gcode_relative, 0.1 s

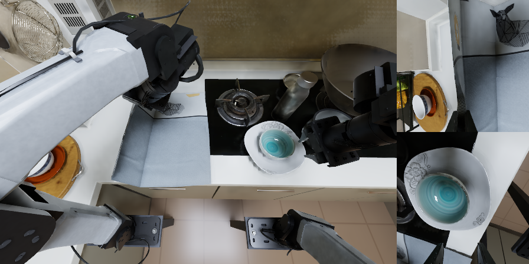R 203 -270 163, 19 6 -98, -95 -25 -20, 36. L 322 177 223, 39 54 -75, -5 -80 -60, 9. Camera 39 10 554, 48 2 -88, 1 -100 -1

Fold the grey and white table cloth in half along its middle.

T2 G91 G1 X0.6 Y-13.7 Z-3.6 A0.1 B-0.1 C0.0 S0.0
